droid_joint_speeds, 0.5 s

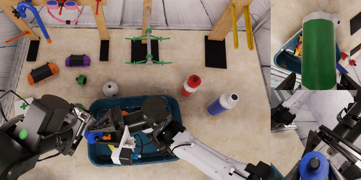R joints 45 103 55 44 -63 -61, 207 111 231, -30 95 -2, 50 18 85, 46. L joints -32 69 70 -64 4 -93, 233 150 215, 34 -30 -89, 79 -42 44, 81. Camera 154 -4 754, 34 1 -94, 2 -100 0

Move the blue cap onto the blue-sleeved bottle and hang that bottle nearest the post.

[0.00, 0.00, 0.00, 0.00, 0.00, 0.00, 0.66, -0.01, 0.00, 0.00, 0.00, 0.00, -0.01, 0.12]
